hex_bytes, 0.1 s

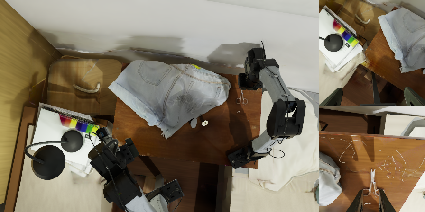R 398 1199 275, -1 99 -10, 100 0 -5, 24. L -153 929 -3, -19 88 44, 90 -3 44, 92. Camera 1248, 0 99 15, 100 0 0

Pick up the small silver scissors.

7FA8048358087FB816BCC800800800800800800000
